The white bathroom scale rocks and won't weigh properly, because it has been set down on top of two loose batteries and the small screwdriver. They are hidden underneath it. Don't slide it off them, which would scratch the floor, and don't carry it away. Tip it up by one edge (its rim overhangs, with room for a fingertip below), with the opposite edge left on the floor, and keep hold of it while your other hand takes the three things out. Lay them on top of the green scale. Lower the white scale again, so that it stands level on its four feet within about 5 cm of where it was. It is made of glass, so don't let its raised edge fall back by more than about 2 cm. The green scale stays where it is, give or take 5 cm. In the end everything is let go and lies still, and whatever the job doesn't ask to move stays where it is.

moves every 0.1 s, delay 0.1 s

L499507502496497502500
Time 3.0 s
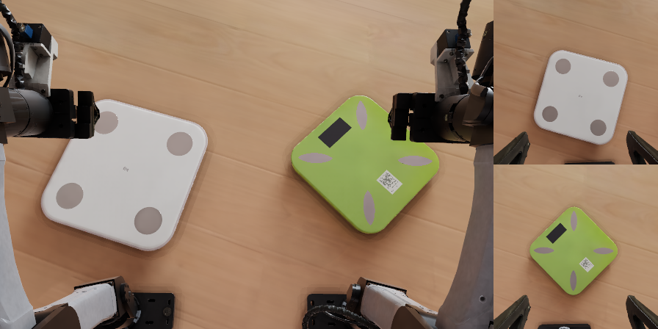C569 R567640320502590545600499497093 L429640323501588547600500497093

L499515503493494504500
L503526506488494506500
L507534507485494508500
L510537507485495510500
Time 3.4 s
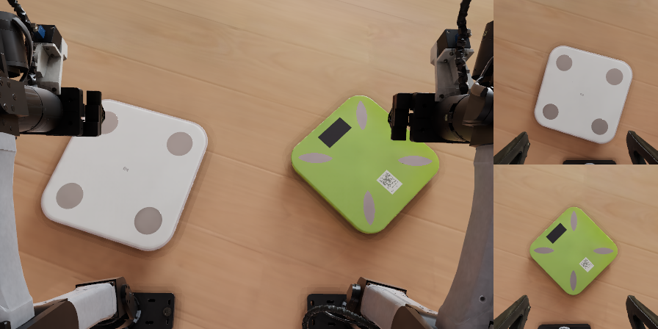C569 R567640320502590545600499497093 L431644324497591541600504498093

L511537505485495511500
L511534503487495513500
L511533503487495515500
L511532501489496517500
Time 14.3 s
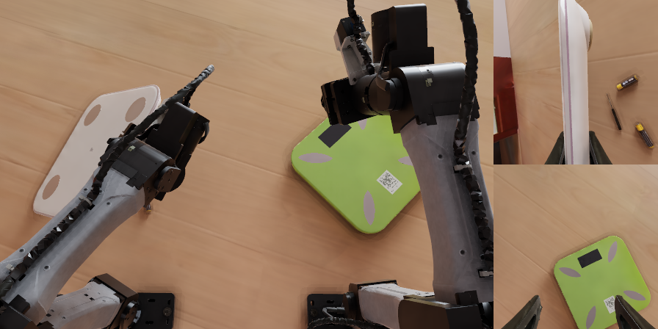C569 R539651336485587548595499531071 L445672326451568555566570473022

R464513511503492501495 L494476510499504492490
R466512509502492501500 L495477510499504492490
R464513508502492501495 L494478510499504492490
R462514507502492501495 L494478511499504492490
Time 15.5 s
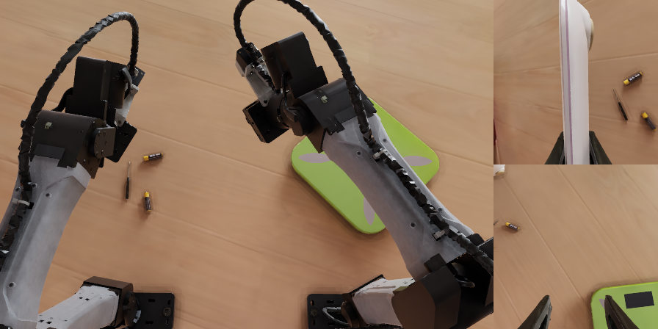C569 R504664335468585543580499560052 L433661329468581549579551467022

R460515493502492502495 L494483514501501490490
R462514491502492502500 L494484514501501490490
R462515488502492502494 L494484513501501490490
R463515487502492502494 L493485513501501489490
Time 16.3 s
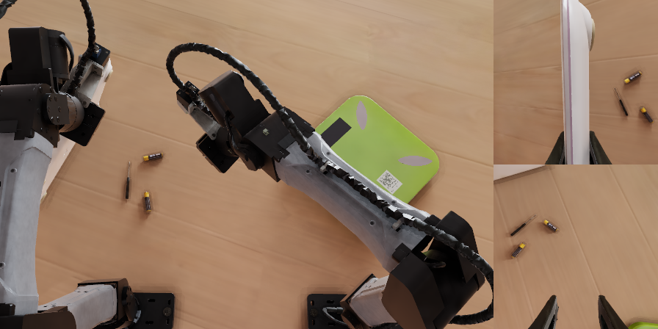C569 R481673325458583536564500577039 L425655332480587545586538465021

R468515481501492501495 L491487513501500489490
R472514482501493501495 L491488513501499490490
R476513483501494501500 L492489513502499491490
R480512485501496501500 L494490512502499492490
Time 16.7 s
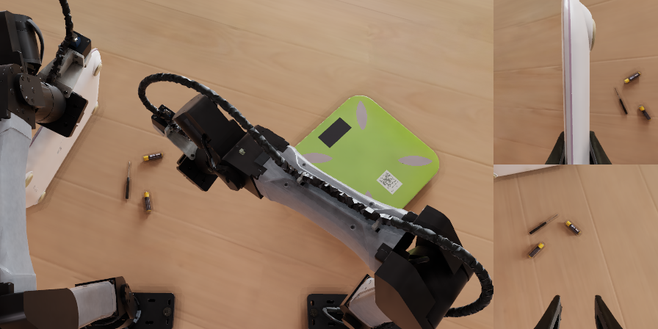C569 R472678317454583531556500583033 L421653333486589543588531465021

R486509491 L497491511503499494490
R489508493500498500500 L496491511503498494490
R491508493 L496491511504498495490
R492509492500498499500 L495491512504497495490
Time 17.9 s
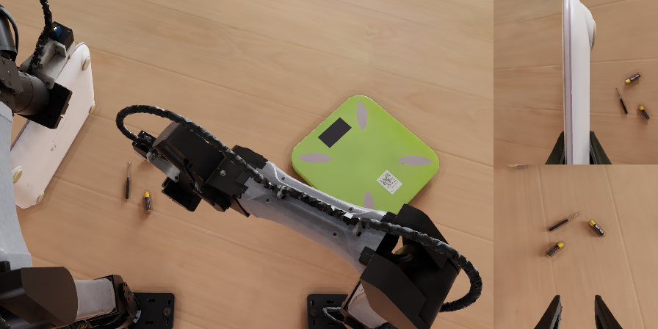C569 R465682310452583527549500587033 L417652335489590541590526466021

R498505498 L497491512505498497490
R498505498 L497491512505498498490
R498504499 L498492511505498498490
R499503500 L500493509505499499490
L501493509505500499490
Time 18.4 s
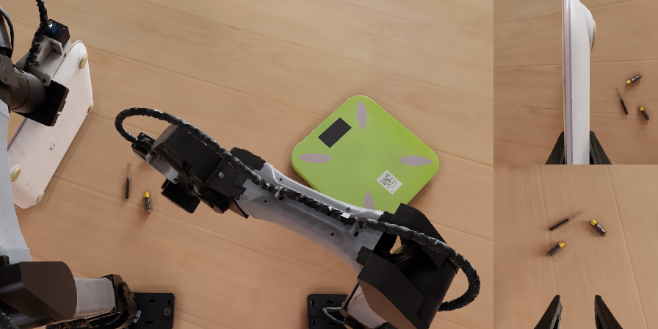C569 R465683309452584527549500587033 L416652335490591541591525467021

L501493508505500499490
L501493508505500499490
L501493507504500500490
L502494507504500500490
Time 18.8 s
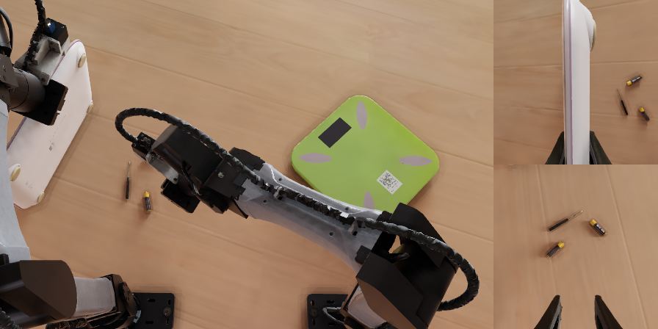C569 R465683309452584527550500587033 L416651336490591541592525469021

L502494506504501500490
L502494506504501500490
L502494505504501500490
L502494505504501500490
L502494505504501500490
L502494505504501500490
L502495505503501500490
L502495505503501500490
L501495505503501500490
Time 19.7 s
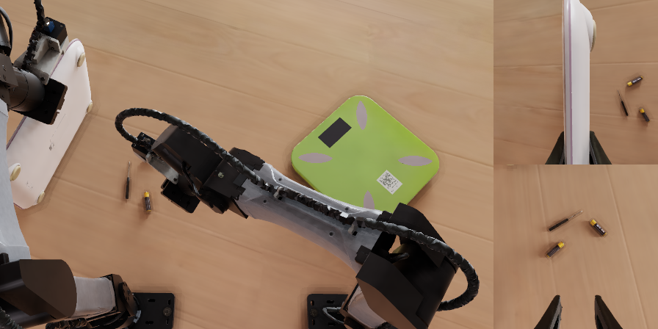C569 R465683309452584527550500587033 L415651336489590541592525469021

L501495504503501500490
L501495503
L501496503
L501496502
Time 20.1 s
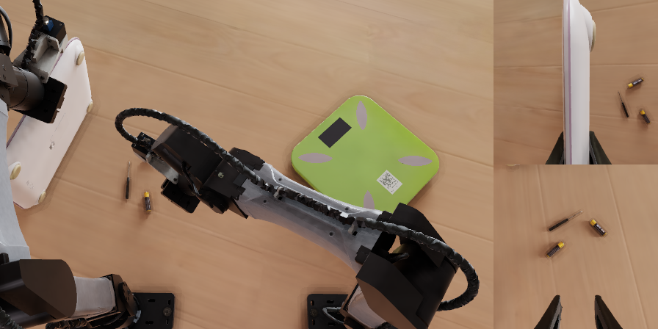C569 R465683309452584527550500587033 L415651337489590542592525470021

L501496502
L501496502
L501496502
L501497501
L501497501
L501498500
L501498500
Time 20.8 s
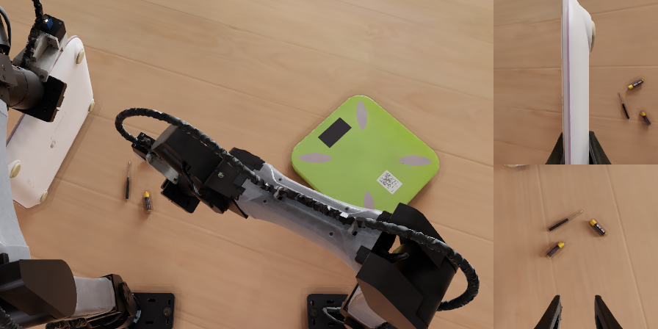C569 R465683309452584527550500587033 L415651337489590543592525470021

hold
hold
hold
hold
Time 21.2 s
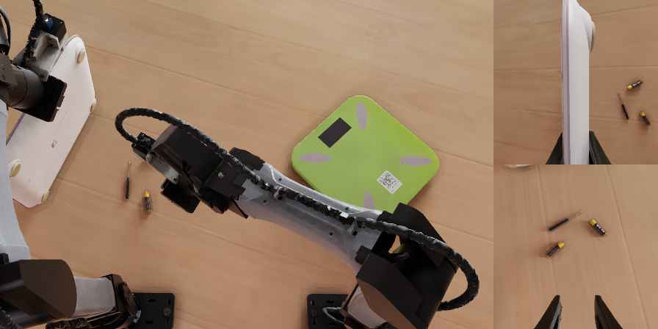C569 R465683309452584527550500587033 L416650337490589544592525469021

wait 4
R500503500497507499500
R500506501494514497500
R496508502492520496500
R492507505491523496500
R489503506492524497500
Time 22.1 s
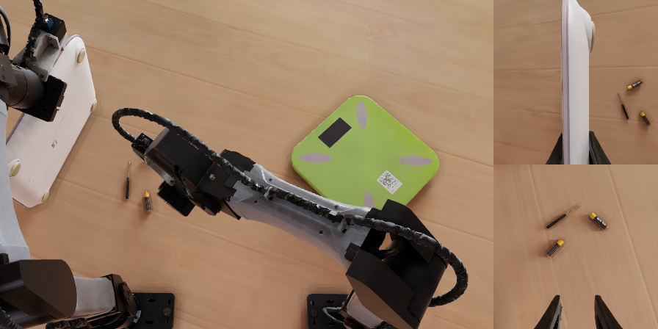C569 R464687309458587527558503581033 L416650337490589544592525469021

R489502506493525497500
R490503505494526497500
R491505504495526497500
R492506503496526497500
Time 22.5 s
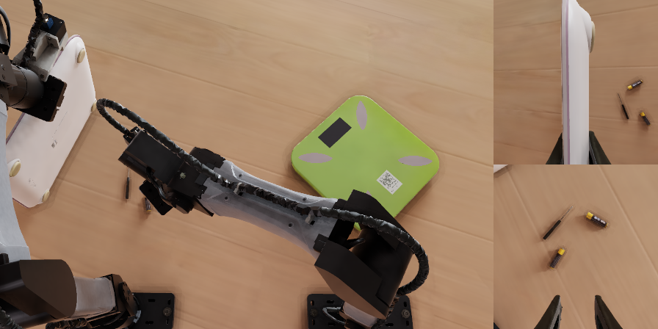C569 R459688309466590529574506567033 L416650337490589544592525469021

R492506504496527496500
R491505504497527497500
R491505503499528497500
R494507502500528497500
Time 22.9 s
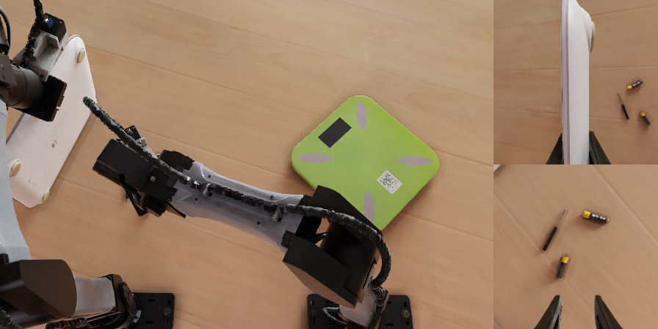C569 R453691309475592531587507548033 L416650337490589544592525469021

R494507501501528497500
R494508501502527497500
R494508501503526497500
R494510501503521496500
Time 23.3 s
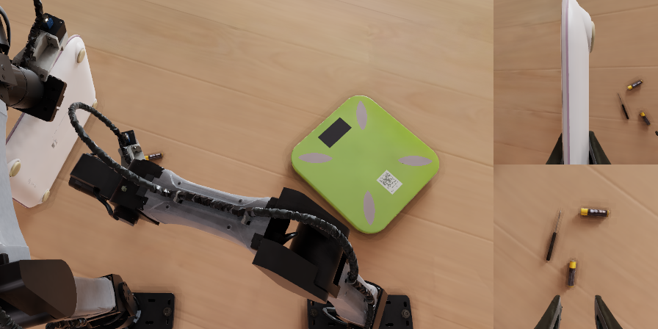C569 R448694307485592535596506527033 L416650337490589544592525469021

R496512502503515496500
R498512503502511496500
R501508504502508496500
R502506504502505496500
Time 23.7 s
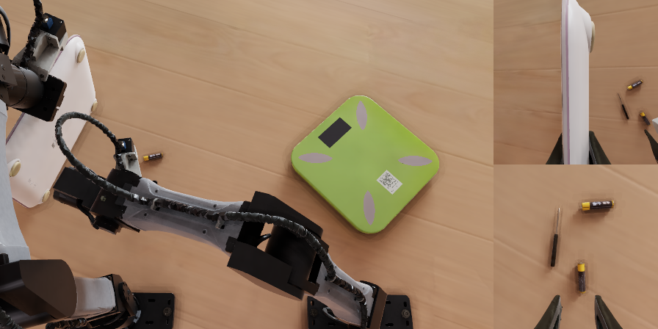C569 R445699306490592537599504515033 L416650337490589544592525469021

R503505504502504496500
R504507504502503496500
R503508504502502495500
R503508504502502495500
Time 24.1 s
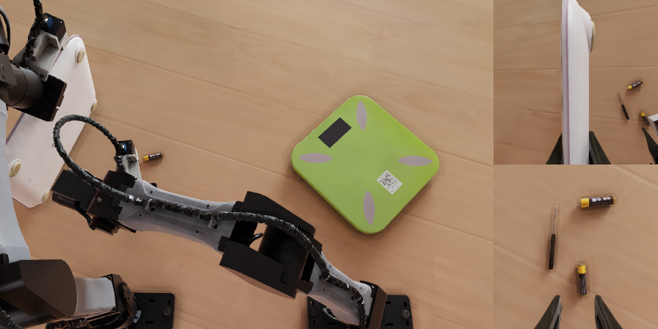C569 R445702306493593537599503513033 L416650337490589544592525469021

R502507504502502496500
R503503504502502496500
R503500504502502497500
R503499505503502497500
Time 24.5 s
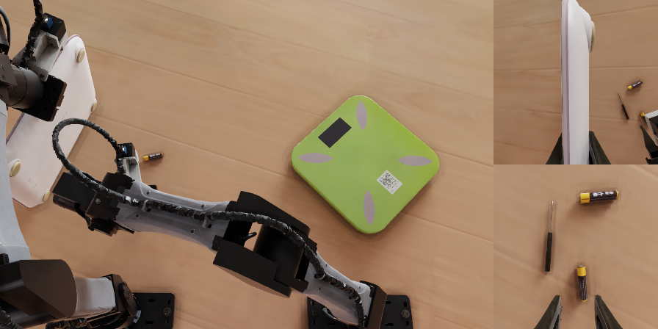C569 R444704305495593536599501512033 L415650337490589544592525469021

R504499504503501497500
R504499504503501497500
R504499504502501497500
R503499504502501498500
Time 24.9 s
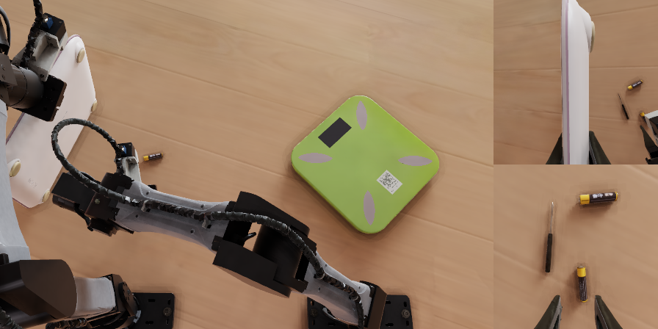C569 R445704306495593537599500512033 L415650337490589544592525469021

R503500503
R502500502
hold
hold
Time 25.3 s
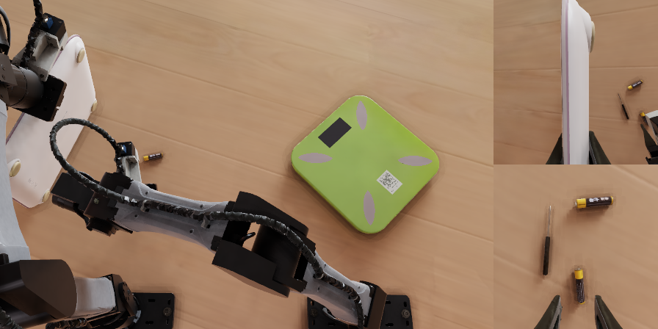C569 R445704307497592539599499512033 L415650337490589544592525469021

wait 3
R500507500500497500500
R501513500500495500500
R502514499500494500500
R501514499500494500500
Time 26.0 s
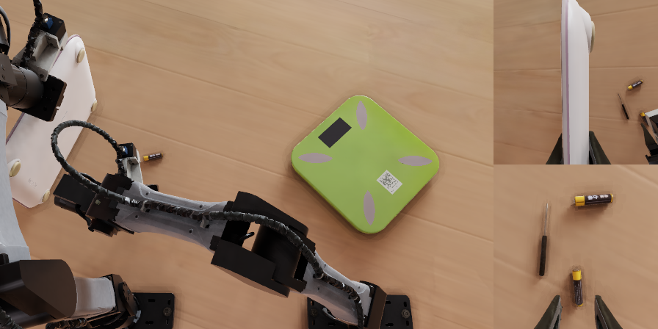C569 R446706306498592539599497513033 L415650337490589544592525469021

R498510501500494502500
R496508501500494503500
R497508501499495502500
R497506501499496502500
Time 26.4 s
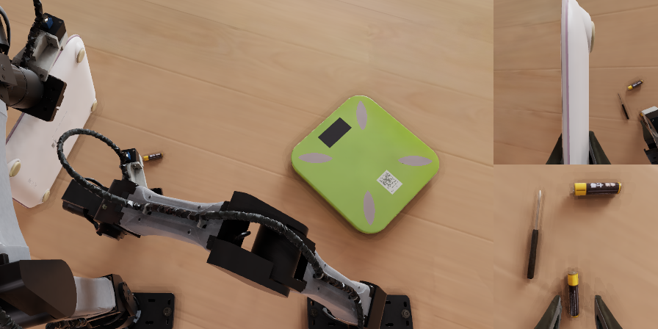C569 R447710306497592539598496517033 L415650337490589544592525470021

R497504500499497502500
R499507499499497502500
R500508499498498501500
R500508499
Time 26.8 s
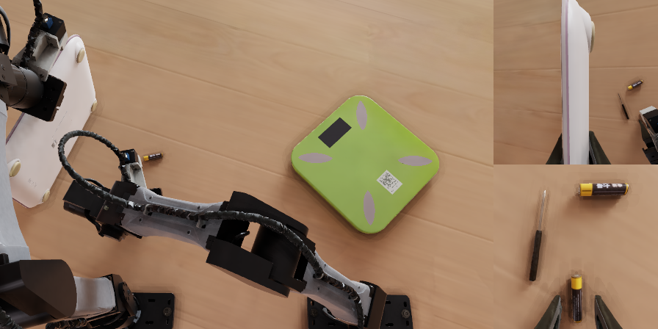C569 R446711306496592539598497518033 L415650337490589544592525470021

R499505499
R499505499
R500506499
R500506499
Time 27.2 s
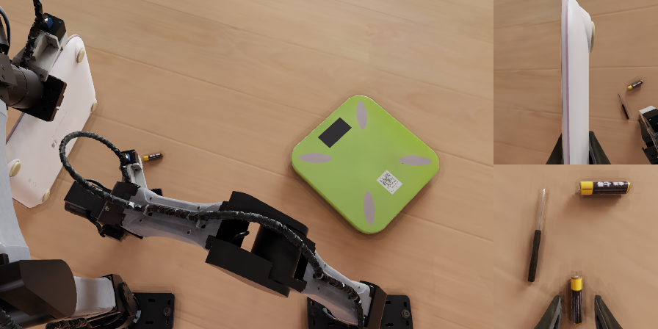C569 R446712306495592540598497518033 L415650337490589544592525470021

R500506499
R501506498
R501505498
R500504498
